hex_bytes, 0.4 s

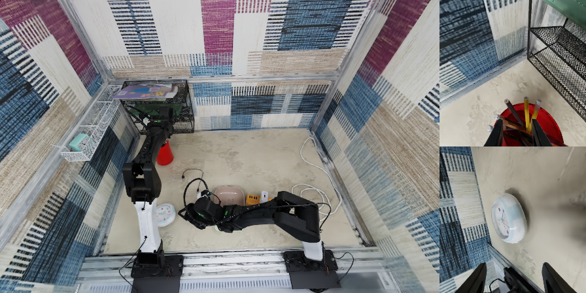R -164 800 286, -80 56 23, 54 83 -14, 58. L -361 673 652, -67 61 43, 54 0 84, 30. Camera 883, -2 76 65, 100 2 0

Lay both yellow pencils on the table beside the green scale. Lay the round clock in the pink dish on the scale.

7F987C91D80580A8185C17DE83883A8067F9802AE0
